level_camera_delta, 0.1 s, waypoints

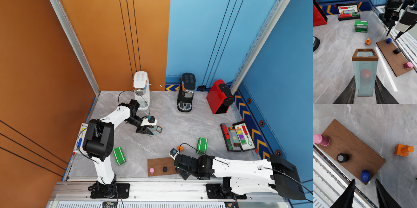R 127 823 231, -30 91 30, 71 0 71, 45. L -26 757 422, 77 61 -20, -26 1 -97, 37. Camera 877, 0 76 64, 100 0 0

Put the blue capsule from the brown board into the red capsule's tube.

R497511501500501500500 L501500499500501501463
